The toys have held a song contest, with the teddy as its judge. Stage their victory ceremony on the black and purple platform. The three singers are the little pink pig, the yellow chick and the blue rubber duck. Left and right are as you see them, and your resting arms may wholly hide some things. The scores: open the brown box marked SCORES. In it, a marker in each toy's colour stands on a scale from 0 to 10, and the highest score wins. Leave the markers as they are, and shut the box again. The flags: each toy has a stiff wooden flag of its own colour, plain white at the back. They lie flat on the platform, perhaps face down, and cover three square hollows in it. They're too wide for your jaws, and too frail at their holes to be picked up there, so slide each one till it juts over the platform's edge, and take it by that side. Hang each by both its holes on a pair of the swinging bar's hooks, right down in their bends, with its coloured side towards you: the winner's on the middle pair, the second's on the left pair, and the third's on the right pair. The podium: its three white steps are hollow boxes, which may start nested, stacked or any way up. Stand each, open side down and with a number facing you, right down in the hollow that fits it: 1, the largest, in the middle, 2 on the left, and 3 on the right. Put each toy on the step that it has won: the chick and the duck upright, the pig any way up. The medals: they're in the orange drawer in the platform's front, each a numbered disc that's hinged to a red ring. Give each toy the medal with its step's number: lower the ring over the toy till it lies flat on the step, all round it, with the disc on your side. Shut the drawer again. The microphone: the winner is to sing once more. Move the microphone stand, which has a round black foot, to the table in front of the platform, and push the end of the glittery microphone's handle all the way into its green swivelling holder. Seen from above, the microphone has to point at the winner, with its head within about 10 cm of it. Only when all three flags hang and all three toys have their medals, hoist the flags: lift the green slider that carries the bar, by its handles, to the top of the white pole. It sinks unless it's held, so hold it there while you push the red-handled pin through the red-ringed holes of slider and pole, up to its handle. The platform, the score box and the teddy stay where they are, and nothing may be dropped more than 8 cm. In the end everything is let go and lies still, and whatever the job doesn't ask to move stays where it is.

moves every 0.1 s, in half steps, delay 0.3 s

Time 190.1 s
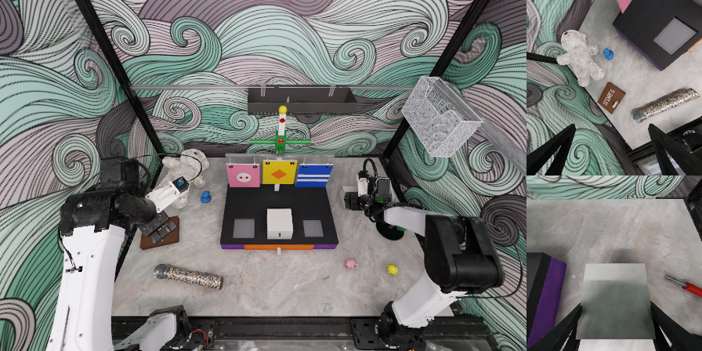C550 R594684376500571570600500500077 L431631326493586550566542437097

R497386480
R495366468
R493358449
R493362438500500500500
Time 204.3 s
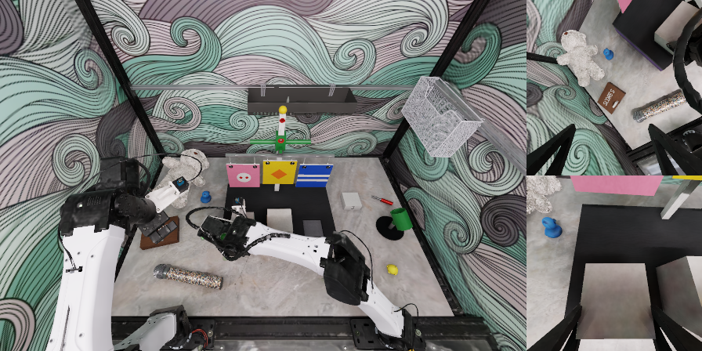C550 R483674338503574567600496501077 L431630326493586550566542437097

R485504522
R483506517504500504500
R483508517507502510500
R485512516512502514500
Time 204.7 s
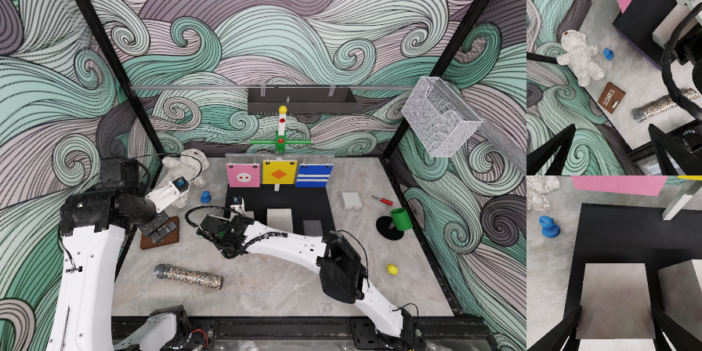C550 R482674340504574567600493501077 L431630326493586550566542437097

R486516514515502517500
R489516512513502518500
R492514509510502518500
R496512507507502515500
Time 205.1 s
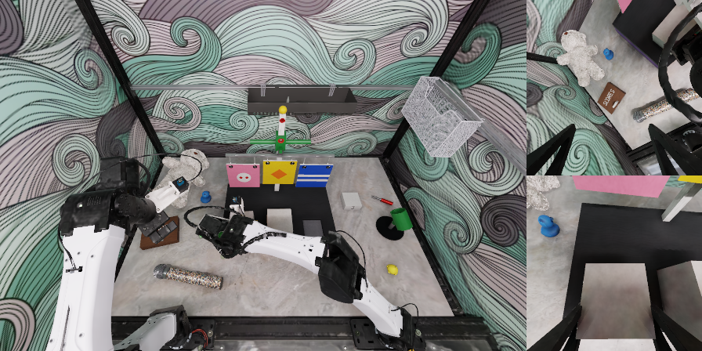C550 R482675340505573568600492502077 L431630326493586550566542437097

R500512503505502513500
R500510503503502511500
R499510504503502508500
R499508504502500507500
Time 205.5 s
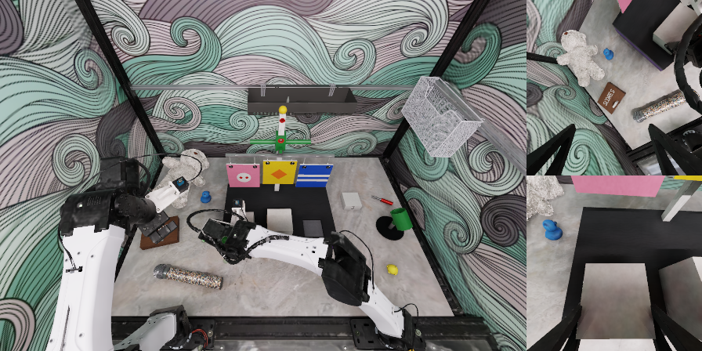C550 R482675339502571571600496501077 L431630326493586550566542437097

R499508504
R499508504
R499508504
R497508503
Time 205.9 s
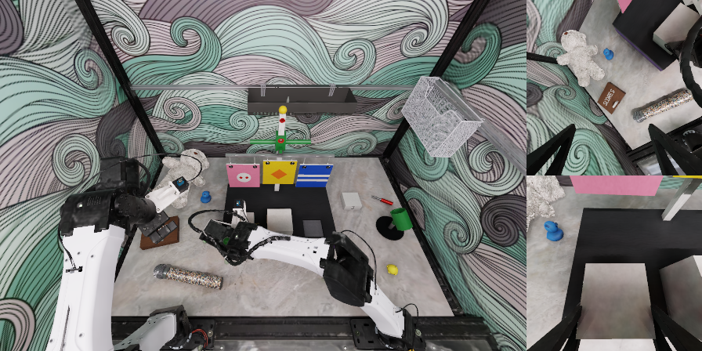C550 R483676339501570571600498501077 L431630326493586550566542437097

R499508504
R499508504
R497508503
R499508504
R497508503
R497508503
R499508504
R499508504502502504521
R499508504502502504521
R500508503500502503515
R500508500
